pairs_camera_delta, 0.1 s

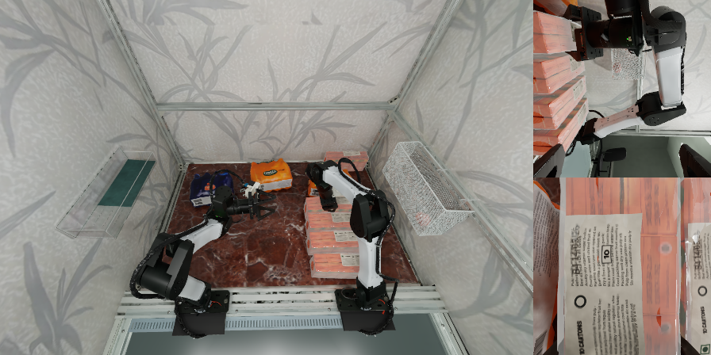R 301 125 925, 43 59 68, 0 76 -66, 69. L 22 103 752, 100 -7 6, 0 -65 -76, 90. Camera 901, -1 -64 -77

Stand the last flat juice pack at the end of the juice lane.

R: position x=+0 y=+14 z=+15 rotation rx=-0.3 ry=-0.1 rz=+0.1 grip=-12 | L: position x=+0 y=+0 z=+0 rotation rx=+0.1 ry=+0.0 rz=+0.0 grip=-1
